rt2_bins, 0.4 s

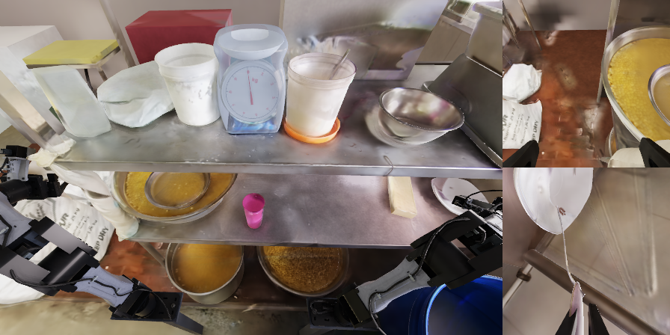R 258 -816 204, 53 -72 -45, 50 -16 85, 11. L 273 584 324, 85 1 -53, 0 -100 -1, 92. Camera -117 -51 810, 67 4 -74, 4 -100 -3

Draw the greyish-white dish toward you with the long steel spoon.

0 128 128 127 129 128 128 255 128 128 128 128 128 128 0
